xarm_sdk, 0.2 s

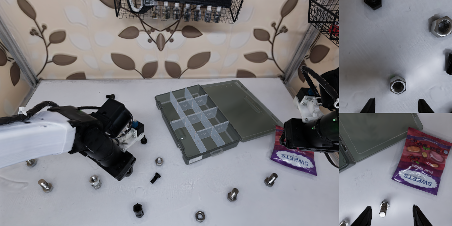R 296 -345 142, 40 -6 -91, -14 -99 0, 50. L 285 111 51, 17 -14 -98, -60 -80 1, 50. Camera 10 -13 571, 68 -2 -74, -3 -100 0
right.set_servo_cartesian([296.0, -345.0, 141.8, 179.9, -24.0, -8.0])
right.set_gripper_position(449)
left.set_servo_cartesian([285.1, 111.2, 50.9, 179.3, -12.7, -36.8])
left.set_gripper_position(453)

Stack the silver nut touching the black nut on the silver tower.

right.set_servo_cartesian([296.3, -344.9, 142.0, 180.0, -23.9, -8.0])
right.set_gripper_position(447)
left.set_servo_cartesian([286.9, 107.1, 41.4, 179.8, -12.9, -35.0])
left.set_gripper_position(463)
